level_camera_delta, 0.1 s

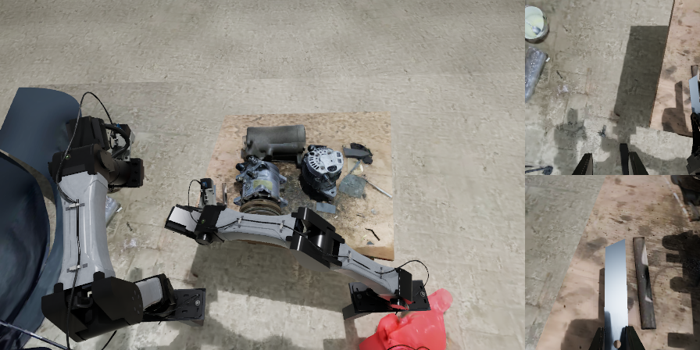R -157 840 388, -6 69 72, 100 0 9, 16. L -329 652 389, -1 89 45, 100 0 3, 26. Camera 901, 0 86 51, 100 0 0

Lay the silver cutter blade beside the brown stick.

R498522520502507501496 L500500500500500500501
